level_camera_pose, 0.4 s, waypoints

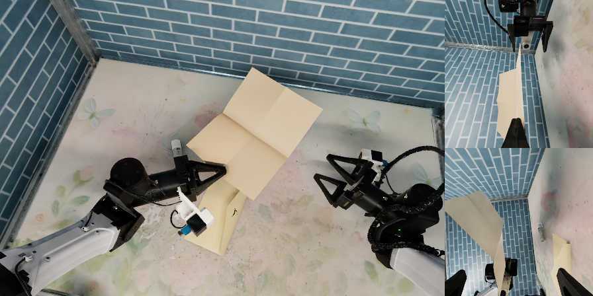R 235 615 227, -77 6 64, -1 99 -11, 93. L -6 567 204, 96 6 27, -3 99 -11, 1. Camera 763, 0 91 42, 100 0 0
R559654307423506564499599489093 L498642301596506527497599489001

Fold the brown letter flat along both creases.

R559654308424506565499599490093 L499640301596505527497599490000
